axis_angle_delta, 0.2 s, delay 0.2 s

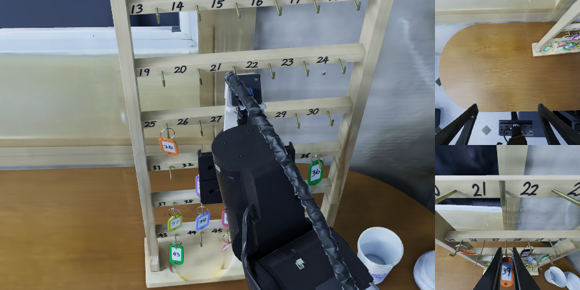R 469 -24 375, 95 10 -31, 10 -99 1, 18. L 272 278 321, 48 1 -88, 1 -100 -1, 93. Camera -4 4 949, 62 -1 -78, 0 -100 1

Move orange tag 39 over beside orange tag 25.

right position: -0.4 0.1 1.9; rotation: 0.46 -0.87 0.17 2.9; gripper: 1.4
left position: 0.0 0.0 0.0
